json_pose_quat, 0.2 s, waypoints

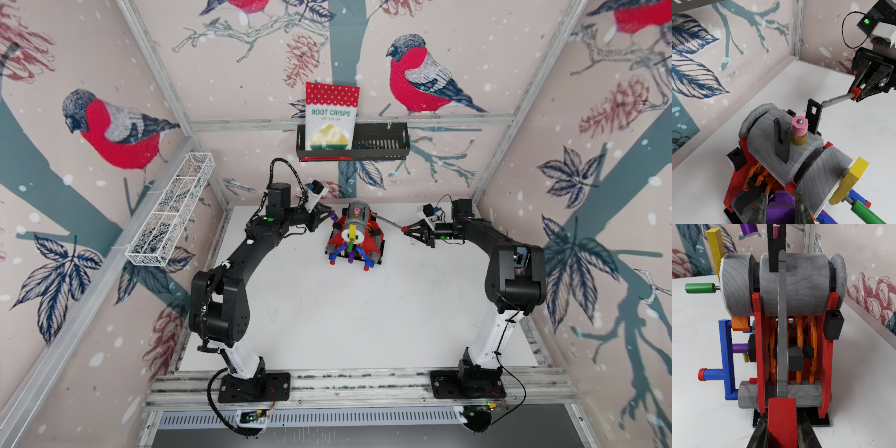R 438 -187 177, 25 93 -28, 97 -26 -1, 14. L 450 82 280, 46 -81 -35, -87 -50 1, 14. Camera -124 54 897, 64 1 -77, -1 -100 -2
{"right": {"position": [0.438, -0.187, 0.177], "rotation": [0.368, -0.637, -0.485, -0.473], "gripper": 0.014}, "left": {"position": [0.450, 0.082, 0.280], "rotation": [0.288, 0.714, -0.409, 0.490], "gripper": 0.014}}

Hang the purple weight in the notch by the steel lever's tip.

{"right": {"position": [0.440, -0.174, 0.183], "rotation": [0.368, -0.633, -0.487, -0.476], "gripper": 0.001}, "left": {"position": [0.448, 0.082, 0.286], "rotation": [0.286, 0.711, -0.411, 0.494], "gripper": 0.000}}
